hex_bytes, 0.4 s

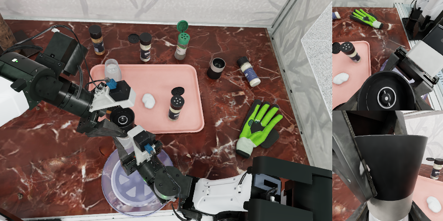R -49 560 208, -62 3 79, 79 4 62, 51. L -48 504 212, 79 59 -14, -10 -11 -99, 52. Camera 711, 9 89 44, 100 -10 0

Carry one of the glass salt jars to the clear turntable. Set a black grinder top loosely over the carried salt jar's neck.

7FC80D8057F57F87FEE3B8518137C49056C2964E07
